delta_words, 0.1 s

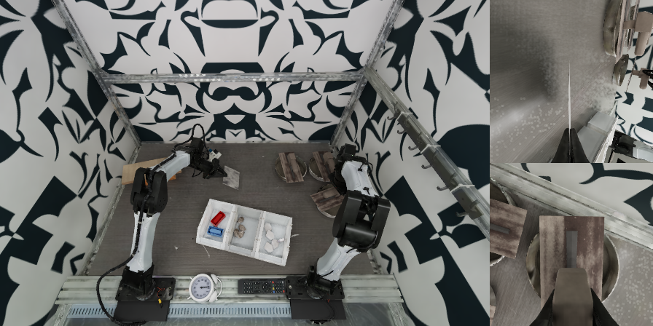R 410 771 474, 32 94 15, 38 2 -92, 28. L -98 815 582, 79 61 -1, 61 -79 -4, 2. Camera 897, 0 78 63, 100 0 0

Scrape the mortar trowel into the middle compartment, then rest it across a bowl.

R right 8 away 3 cw 1 tipright 3 close 28 L right 2 down 8 near 7 tipnear 2 cw 1 tipright 1 close 2
